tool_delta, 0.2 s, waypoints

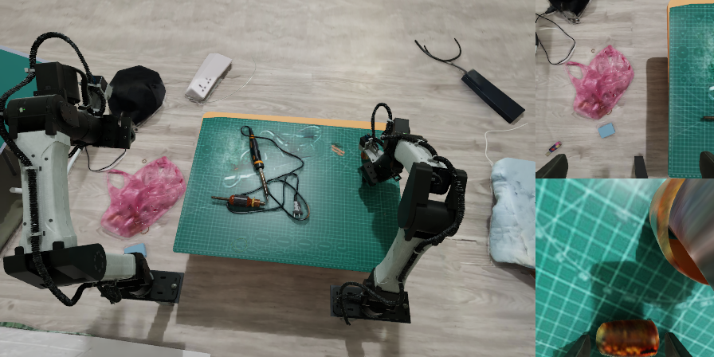R 345 923 484, -5 99 14, 92 -1 39, 53. L -354 641 443, 3 89 46, 100 -1 -6, 94. Camera 942, 1 89 46, 100 -2 0

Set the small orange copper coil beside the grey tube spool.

R503495441500500499501 L500500500
